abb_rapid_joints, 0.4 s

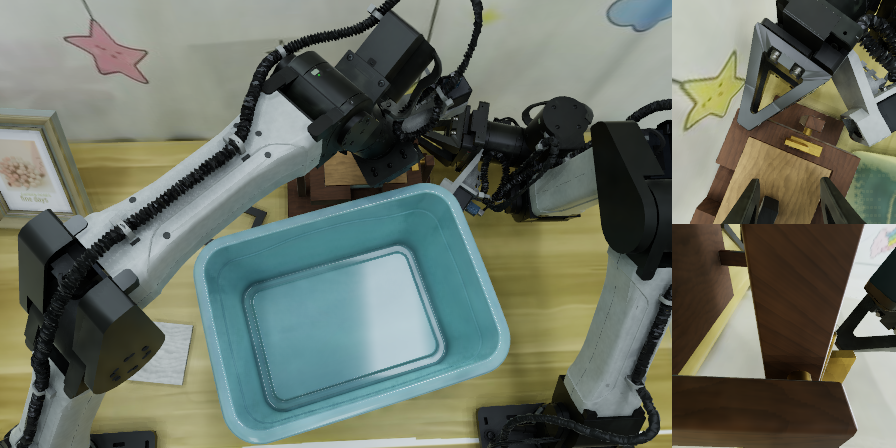R joints -1 129 50 82 -76 -91, 409 -154 101, 25 97 1, -6 0 100, 20. L joints -48 130 123 -55 7 19, 356 -116 142, 23 -43 -88, -93 -37 -6, 44. Camera 59 -5 726, 32 -5 -95, -6 -100 3
T_ROB_R: MoveAbsJ [-1.1,129.4,50.1,82.2,-76.5,-90.6], vmax, fine, tool0;
T_ROB_R: g_MoveTo 20.1;
T_ROB_L: MoveAbsJ [-48.1,129.8,123.2,-55.0,6.5,19.2], vmax, fine, tool0;
T_ROB_L: g_MoveTo 44.0;

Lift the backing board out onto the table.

T_ROB_R: g_MoveTo 9.6;
T_ROB_L: MoveAbsJ [-42.3,124.7,120.1,-56.7,17.0,40.7], vmax, fine, tool0;
T_ROB_L: g_MoveTo 44.5;
